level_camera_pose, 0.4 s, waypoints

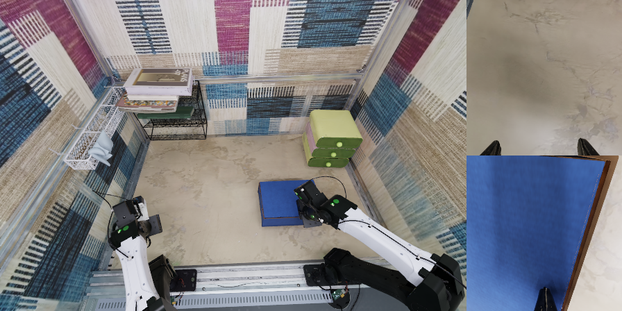R 256 771 323, -2 92 39, 13 38 -91, 0. L -351 778 276, -15 89 43, 94 0 33, 61. Camera 883, -2 78 63, 100 3 0
R564693331498592539513538409000 L412695319485589543594500533061

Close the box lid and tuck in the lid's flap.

R564694331499591541512541409000 L412695319485589543594500533060
